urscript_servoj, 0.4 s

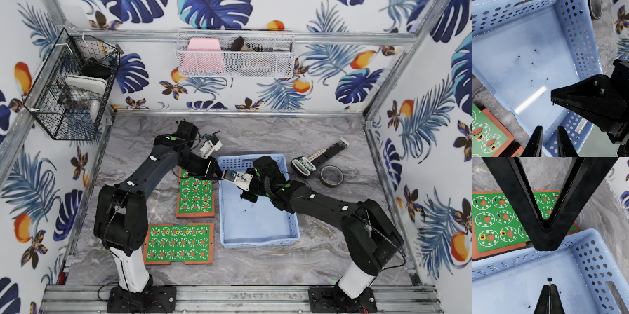R joints 39 100 61 0 -12 -35, 349 22 121, 44 64 -63, 90 -31 32, 2. L joints -17 107 87 -54 42 -1, 352 78 155, -2 -70 -72, -37 -66 65, 16. Camera -110 43 981, 55 -2 -84, 0 -100 2
servoj([0.6765, 1.7414, 1.0585, -0.0054, -0.2137, -0.6153]) # right
rq_move(249) # right
servoj([-0.3002, 1.8719, 1.5257, -0.9425, 0.7384, -0.0238]) # left
rq_move(213) # left

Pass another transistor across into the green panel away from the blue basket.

servoj([0.6796, 1.7297, 1.0694, 0.0124, -0.2273, -0.6160]) # right
rq_move(255) # right
servoj([-0.3067, 1.8701, 1.5311, -0.9249, 0.7680, -0.0222]) # left
rq_move(211) # left
